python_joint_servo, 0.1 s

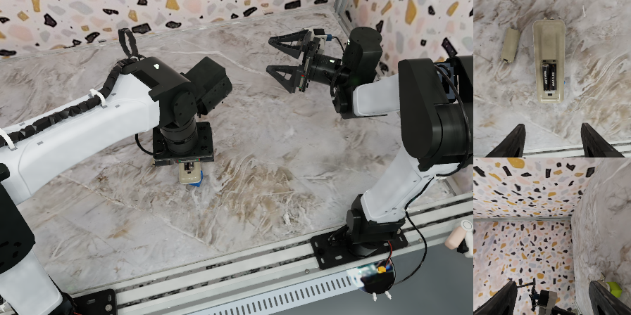R joints -9 94 36 54 -62 88, 387 -216 193, 60 80 -1, -2 -1 -100, 74. L joints -56 106 91 -70 -7 -47, 220 10 129, 17 0 -99, -15 -99 -2, 59. Camera -126 -4 698, 49 -12 -86, -25 -97 0
right.servo_j([-0.162, 1.632, 0.626, 0.943, -1.090, 1.533])
right.gripper.move(0.074)
left.servo_j([-0.984, 1.847, 1.594, -1.224, -0.123, -0.828])
left.gripper.move(0.059)

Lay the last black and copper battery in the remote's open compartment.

left.servo_j([-0.991, 1.811, 1.572, -1.213, -0.137, -0.847])
left.gripper.move(0.060)
